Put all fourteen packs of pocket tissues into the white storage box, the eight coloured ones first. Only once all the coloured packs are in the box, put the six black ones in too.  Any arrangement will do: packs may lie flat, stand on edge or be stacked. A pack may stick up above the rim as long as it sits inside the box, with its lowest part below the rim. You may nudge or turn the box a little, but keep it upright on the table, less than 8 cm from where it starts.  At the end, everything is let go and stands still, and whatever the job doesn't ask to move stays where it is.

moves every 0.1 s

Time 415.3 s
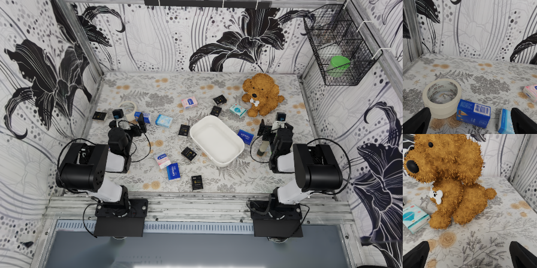C560 R578712387510525596599497490091 L421704387499513599599489503091

R494501498498498497500 L506503493498500499500
R487503496495496494500 L512506486497500498500
R483504493489490489500 L518508478491500496500
R480503493485484484500 L518509475487499493500
R480504493480478482500 L513510476482498492500
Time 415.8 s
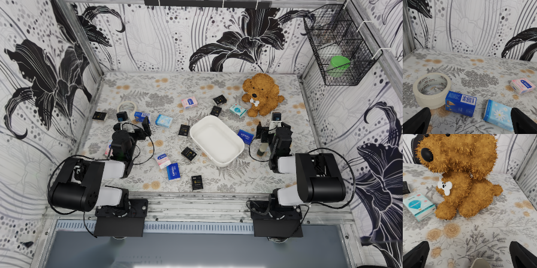C560 R575712385505533594599487500091 L429702382503517598599485499091

R477509493475473481500 L509521478475497492500
R475515489470469483500 L507529479468497493500
R474521485466466485500 L509529479465497493500
R472522481465463489492 L510528475461498493500
R471522477465462492492 L511529472457498494500
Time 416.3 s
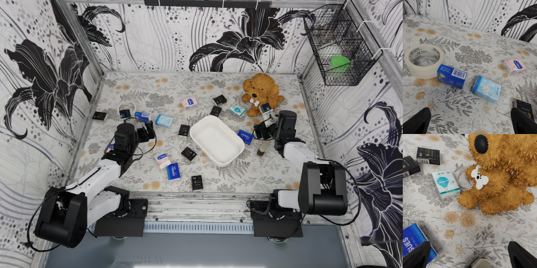C560 R567711386483561578588475539086 L434705376506546588597476506091

R470524474465461495484 L512528468454498493500
R469523470465460498488 L514528465452498493500
R468518469468460500486 L514529461450496492495
R467514468472460501491 L515527459449495492495
R469511468479466501495 L515523457449492492491
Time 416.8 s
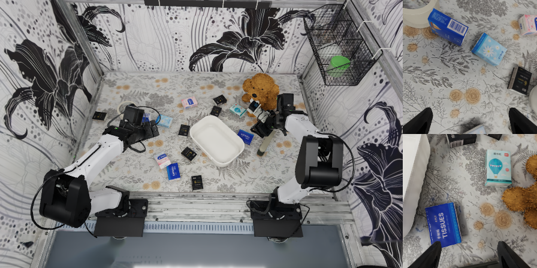C560 R559717383461584539561492579064 L440711369510585552594475523085

R470508469486472502500 L516519455450490492494
R476504473491481502500 L518517452450487493490
R484500482494488503500 L519514449450484494492
R490498490496493503500 L524513444452483497492
R492497494497495503500 L526512440454483499500
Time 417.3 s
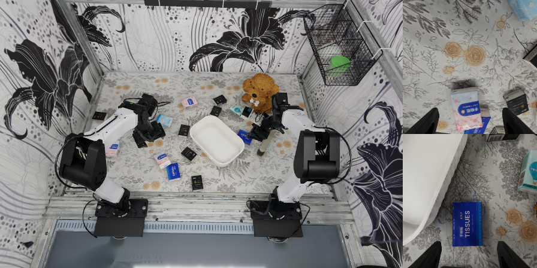C560 R554719377456587524546499589064 L449717359513599502588488546072

R493497495498496503500 L523508444466489500500
R493497495498497503500 L518504453476494500500
R494497496498498503500 L509499467486497501500
R495498497498498502500 L502498477490497501500
R497499498 L497499482492497502500
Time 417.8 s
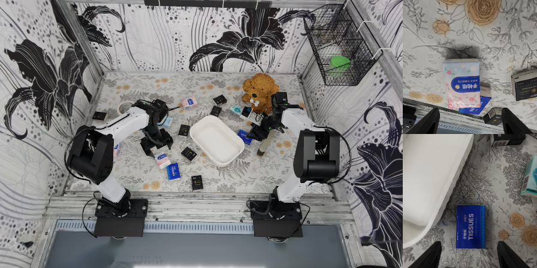C560 R552718377453586522544501590064 L456719349514598484586496551071

L495499484492498502500
L495499484493498502500
L494499484493498502500
L495499486494499502500
L496499490495499502500
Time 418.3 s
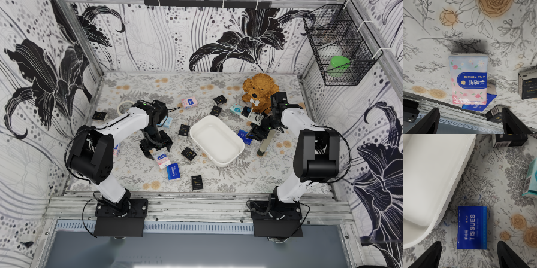C560 R552718377453586521543501590064 L455719346513597479585500553071

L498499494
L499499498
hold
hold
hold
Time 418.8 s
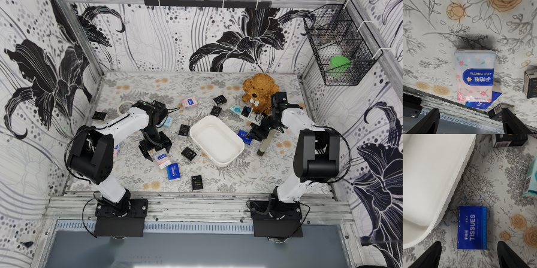C560 R552718377453586521543501590064 L454719344512597477585502553071

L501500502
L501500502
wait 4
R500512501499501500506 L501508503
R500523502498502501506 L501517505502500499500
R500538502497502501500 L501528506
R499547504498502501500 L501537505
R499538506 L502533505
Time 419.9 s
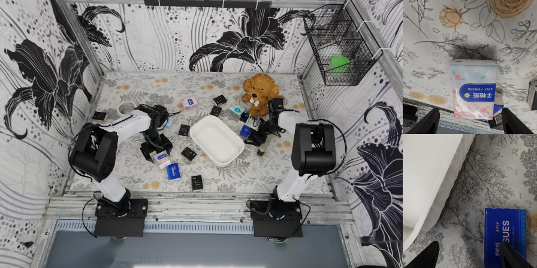C560 R552730375453586517543506590069 L454726345512597477585502553071

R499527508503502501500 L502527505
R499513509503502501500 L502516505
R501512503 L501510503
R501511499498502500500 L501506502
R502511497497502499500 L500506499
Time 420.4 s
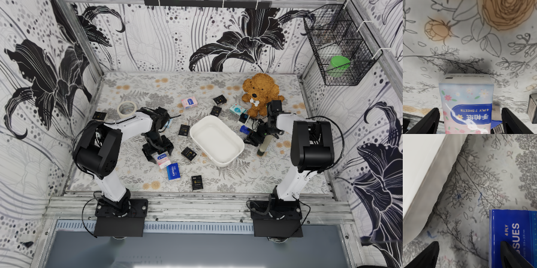C560 R551732378451585522543502590069 L455730347514597479585499553071

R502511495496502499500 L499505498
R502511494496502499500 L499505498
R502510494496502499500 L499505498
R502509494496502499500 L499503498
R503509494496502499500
